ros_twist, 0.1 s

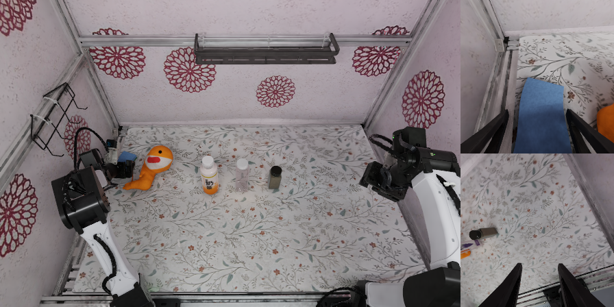R 276 -351 230, 36 -2 -93, -47 -86 -17, 52. L 530 501 17, 80 -9 -59, -11 -99 1, 83. Camera -130 59 878, 64 0 -77, -1 -100 0

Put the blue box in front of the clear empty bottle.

right_twist: {linear: {x: 0.000, y: 0.000, z: 0.000}, angular: {x: 0.00, y: 0.00, z: 0.00}}
right_gripper: {position: 0.053}
left_twist: {linear: {x: 0.010, y: 0.008, z: -0.002}, angular: {x: 0.03, y: 0.00, z: 0.05}}
left_gripper: {position: 0.079}
